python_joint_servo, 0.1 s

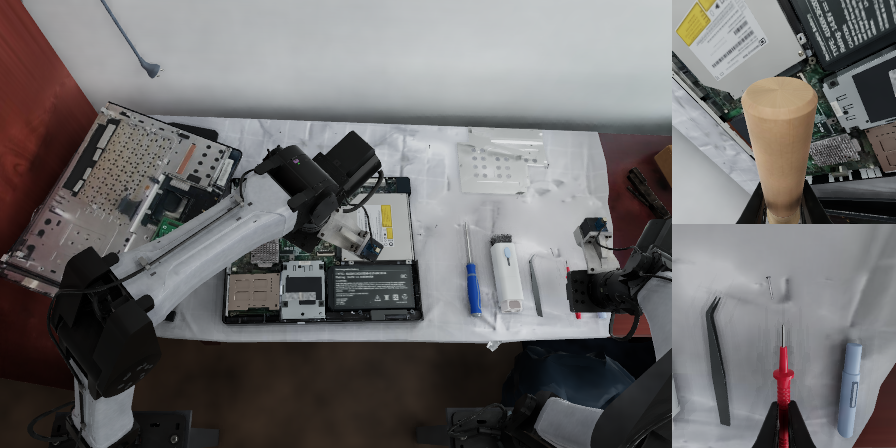R joints -34 81 43 -41 -7 -34, 225 -437 37, 23 0 -97, 1 -100 0, 8. L joints -48 116 103 -66 -13 75, 321 18 123, 29 2 -96, -82 52 -24, 24. Camera 4 5 852, 39 -4 -92, -1 -100 4
right.servo_j([-0.598, 1.415, 0.753, -0.713, -0.130, -0.599])
right.gripper.move(0.008)
left.servo_j([-0.829, 2.018, 1.795, -1.154, -0.222, 1.307])
left.gripper.move(0.024)

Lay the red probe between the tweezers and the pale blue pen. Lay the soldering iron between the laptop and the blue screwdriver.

right.servo_j([-0.601, 1.451, 0.718, -0.631, -0.144, -0.598])
right.gripper.move(0.002)
left.servo_j([-0.897, 2.083, 1.870, -1.113, -0.177, 1.423])
left.gripper.move(0.021)
